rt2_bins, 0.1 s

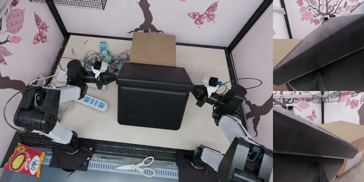R 289 -215 214, 45 89 -5, 89 -45 -3, 0. L 299 113 216, 7 -100 0, -100 -7 -2, 0. Camera -82 0 841, 46 3 -89, 10 -99 2

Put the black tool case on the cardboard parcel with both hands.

0 128 129 130 127 127 129 255 128 128 130 128 127 127 255
